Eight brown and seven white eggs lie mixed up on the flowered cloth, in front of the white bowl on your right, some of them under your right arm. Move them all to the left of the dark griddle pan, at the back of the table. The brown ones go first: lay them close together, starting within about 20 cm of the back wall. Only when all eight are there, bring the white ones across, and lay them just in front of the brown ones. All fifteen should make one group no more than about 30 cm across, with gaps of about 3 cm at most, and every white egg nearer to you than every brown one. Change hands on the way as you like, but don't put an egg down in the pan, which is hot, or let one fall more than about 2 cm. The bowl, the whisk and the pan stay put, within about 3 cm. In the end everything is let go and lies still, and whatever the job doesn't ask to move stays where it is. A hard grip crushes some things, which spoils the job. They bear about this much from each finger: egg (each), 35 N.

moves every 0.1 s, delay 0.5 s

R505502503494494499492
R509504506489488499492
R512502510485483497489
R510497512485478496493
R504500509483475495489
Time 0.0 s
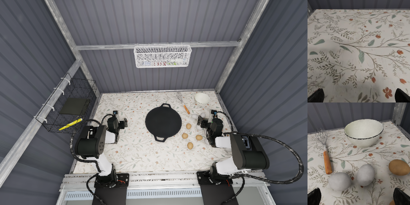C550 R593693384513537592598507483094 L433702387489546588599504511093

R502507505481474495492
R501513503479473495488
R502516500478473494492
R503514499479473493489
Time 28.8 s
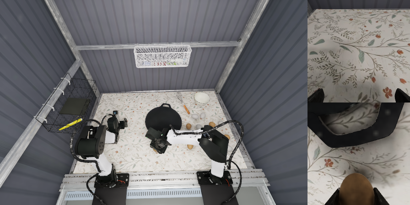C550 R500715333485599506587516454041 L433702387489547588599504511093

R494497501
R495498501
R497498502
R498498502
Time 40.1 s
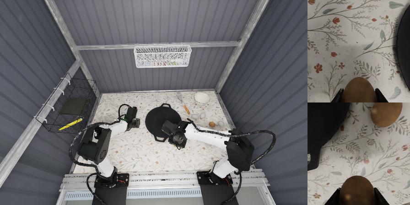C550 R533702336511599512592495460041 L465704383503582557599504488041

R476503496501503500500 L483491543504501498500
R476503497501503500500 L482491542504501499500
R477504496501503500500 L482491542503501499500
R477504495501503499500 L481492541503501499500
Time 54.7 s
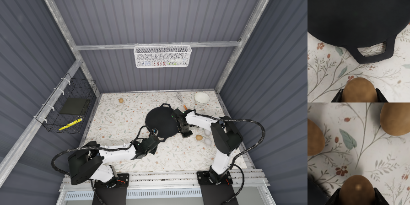C550 R556712355520598496532490406041 L501703338524579557591503458041

R475488491503488502500 L495489541503502496500
R474491492503489502500 L495488542504502495500
R474494492503489502500 L495488542504502496500
R473494493503489503500 L494488543504501496500
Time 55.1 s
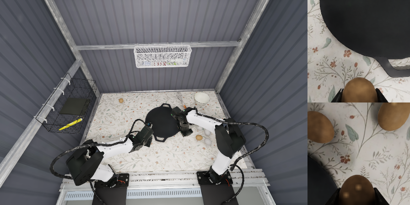C550 R553705354519598498538491408041 L490704350517581556594505465041

R473497493503490502500 L494488543505501496500
R472498494503490503500 L493488544505501496500
R471499495503490503500 L492488544505501496500
R470500495503490503500 L492488545505501496500
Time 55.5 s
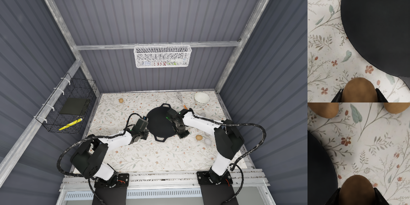C550 R547703351519598500546491412041 L484704361514582556595505470041

R469501495503490503500 L492487545505501496500
R469501495503490503500 L491488545505501497500
R469501495503490503500 L491488545505500497500
R469500495503490503500 L490489544505500497500
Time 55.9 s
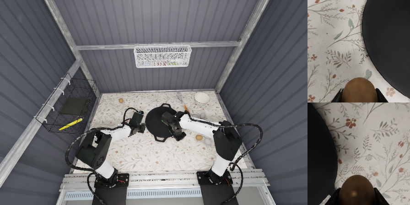C550 R539703347518598503556493417041 L477704374511582556597504475041

R468500495503490503500 L489490543504500497500
R468500495503489503500 L488491542503500498500
R469500494503489503500 L487491542503500498500
R469500494503489503500 L487492541502500498500
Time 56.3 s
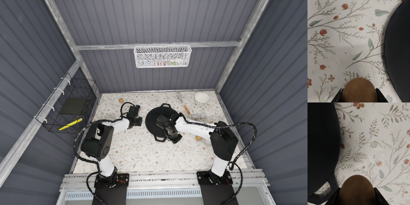C550 R531703344517598505563493423041 L470704387508581558598504480041

R469500494502489503500 L487493540502499498500
R468500494502489503500 L487493540502499498500
R468501494502489503500 L487493539502499499500
R469501493502488503500 L487493539502499499500
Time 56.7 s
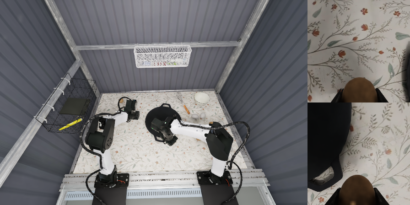C550 R524704342516598507569494428041 L464703399506580560599504485041

R469502492502488503500 L486494539501499499500
R469504492501488502500 L485494539501499498500
R469505492501488501500 L484495539501499498500
R471509493500489500500 L485497538501499499500
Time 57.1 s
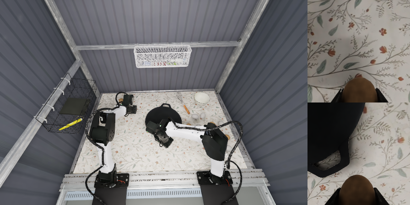C550 R515705339514599509575495435041 L457703414502579561600504491041

R475511493500489499500 L486500536500499499500
R482509495500491499500 L494500524
R486509496500493499500 L496504519499500499500
R489509498500495500500 L497506515
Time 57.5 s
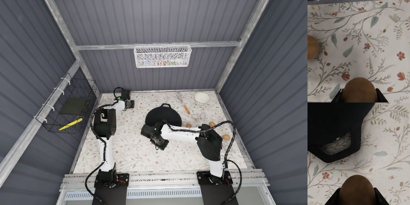C550 R508706336513599511581495442041 L450703427499579562600504497041

R490509498500496500500 L497506519500500499500
R491509498500496500500 L496505516
R490507499500496501500 L498505512
R490505499501496502500 L500503509
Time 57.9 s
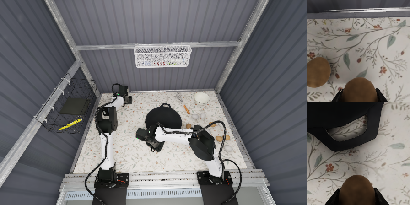C550 R501710334515598511585493448041 L444704437497579561600504501041

R490504499501496502500 L502502509
R491504499501497502500 L503501510502501498500
R492505499500497501500 L503500510502501498500
R492505499500497501500 L503499510503501498500
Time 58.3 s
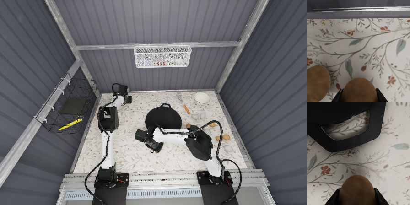C550 R501714334517598510585490449041 L442709442496580559600504502041

R492504499500497501500 L502500508502501498500
R492502499501497502500 L503500507
R491500499501497502500 L503500507
R491500499501497502500 L503500505
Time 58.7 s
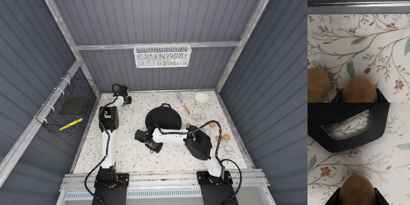C550 R501715334517598510586490449041 L441712443495581558600504503041

R492500499501497502500 L503500504
R492500499501497502500 L504500504
R493500499501497502500 L504500504
R495500500 L503500503
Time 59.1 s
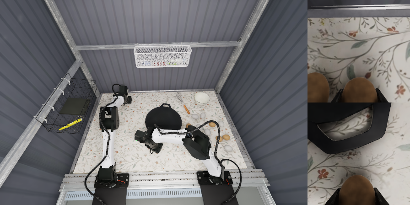C550 R501716334518598509586489449041 L441712444495581559600504503041

R497500501 L502500501
L502500501
L502500501
L502500501
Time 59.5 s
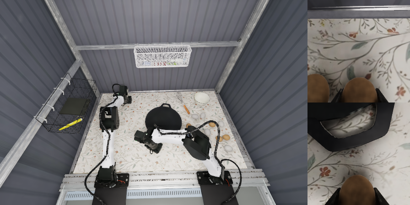C550 R500716334517598510586490450041 L441712444495580559600504503041

L502500501
hold
R501500500500500500514 L501500501501501500514
R501500500500500500514 L501500500500501500509
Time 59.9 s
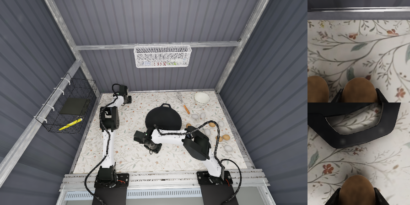C550 R499716334516598510587491452041 L441712445496580560600503503041

R501500500500500500509
hold
L500498500
L500498500
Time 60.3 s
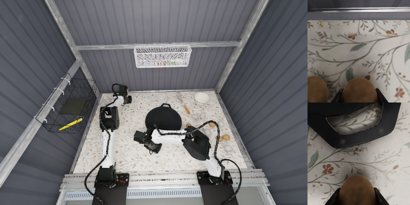C550 R499716334516598510587491452043 L441712445497580560600502503043

L499498500
R501493499 L500489493
R500487498 L500480487
R498478497 L501470477501501501500
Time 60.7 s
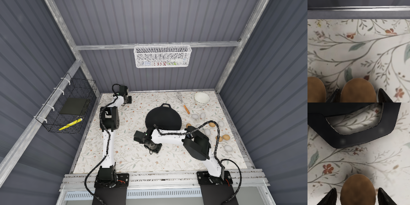C550 R499716334516598510587491452054 L441713445497580559600502502050

R497470496 L502455472503502500500
R500465495 L506450468505504500500
R504463495501500500500 L511449470508505499500
R513464499 L516459468508506499500
R518465504502499501500 L519470467507507498500
R524473509 L524478466507508498500
R528481513501498500500 L528481466507509498500
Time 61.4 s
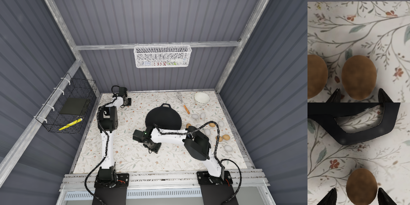C550 R497713334516598511587491452054 L441713438497583556600502502050

R533492516501499499500 L528481466508509498500
R532496518 L528479468508508498500
R530497517502498500500 L526479468509508498500
R525495518503497502500 L526480467508508498500
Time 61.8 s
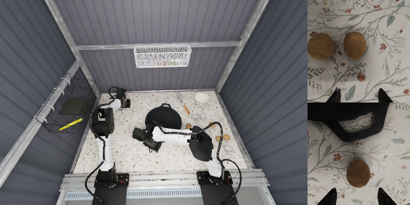C550 R498705333516598511588491453054 L443704427500581558600501499050

R524495518503497503500 L526482466508508498500
R524495519503497503500 L525483466508507497500
R524496519503497503500 L526484465507507497500
R524496519503497503500 L525485465507507497500
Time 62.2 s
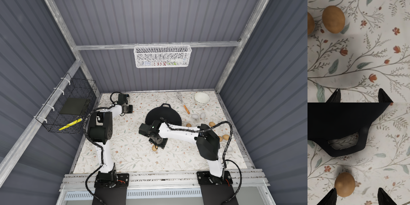C550 R508702337518598512588490454054 L451704412506581559600499490050

R524496519503497503500 L525486465507507497500
R523496519503497503500 L525488464506507496500
R523497519504497503500 L524489463506506496504
R523497518504497502500 L524490463505506496500
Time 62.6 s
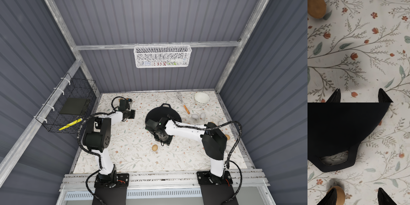C550 R516703342517598513589490456054 L458702399512578561599498483050

R523497518504497502500 L524490463505506496500
R523497519503496503500 L523491463505505496500
R524497519503497503500 L522492462505505496500
R524497519503497503500 L521493462504505496500
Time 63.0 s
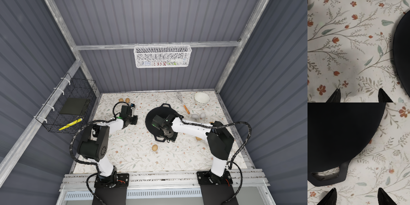C550 R524703348516598514590491457054 L465701387518576562597497476051

R522497518503496503500 L520494463504504496500
R521498517503496503500 L519495463504504497500
R521498517503496503500 L518497462504503497500
R521498517503496504500 L517497462503503497500
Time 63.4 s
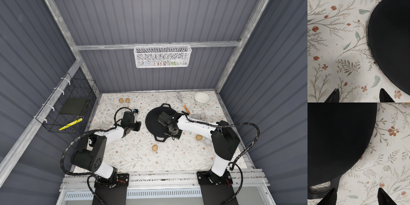C550 R532703353516597516591492459054 L473700374525574562595495468053

R521498517504496504500 L517497463503502497500
R520498517504496505500 L516497464503502497500
R519498517503496505500 L515500462502501497500
R518498518503496505500 L513502462502501498500
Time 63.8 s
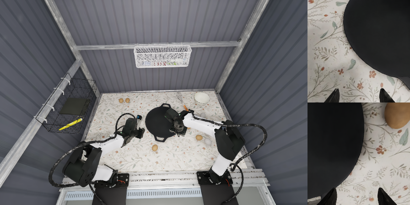C550 R541704358516597517591492460054 L480699361533572561591493460053

R518498518503496505500 L512502462501501498500
R518498517503495505500 L510503465501500499500
R511497512503496505500 L502504476
R508497511504496505500 L499506479500497500500
